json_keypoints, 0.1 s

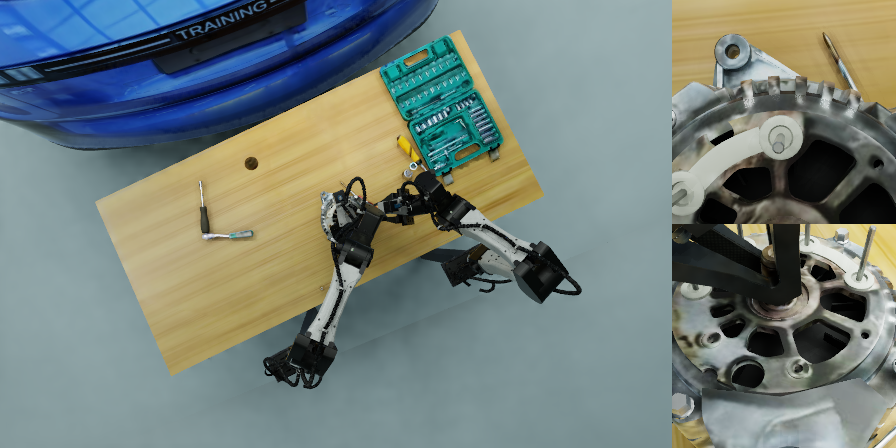R 277 -97 142, 29 83 -48, 94 -33 -1, 38. L 305 -3 151, 44 -6 -89, -14 -99 0, 13. Camera 264 58 1376, 3 -2 -100, -47 -88 1
{"right": {"points": [241.8, -196.3, 199.3, 249.2, -87.2, 141.8, 304.0, -106.7, 141.4]}, "left": {"points": [251.4, 5.2, 258.2, 302.3, -19.1, 151.0, 307.1, 14.0, 151.0]}}

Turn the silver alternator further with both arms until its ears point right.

{"right": {"points": [261.8, -198.6, 197.2, 248.6, -89.7, 141.7, 301.3, -96.6, 141.2]}, "left": {"points": [240.7, -1.6, 262.2, 290.9, -14.0, 153.1, 290.7, 13.3, 153.3]}}
